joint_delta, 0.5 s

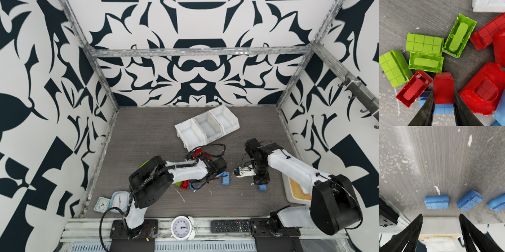R joints 19 81 50 -62 13 -66, 204 -270 78, 1 -23 -97, 100 -7 3, 64. L joints -61 113 73 -52 -22 -91, 226 33 35, 31 20 -93, 51 -86 -1, 31. Camera -97 63 884, 61 0 -79, -1 -100 -1

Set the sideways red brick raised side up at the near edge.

R506573634401349558499 L481414541454465581489
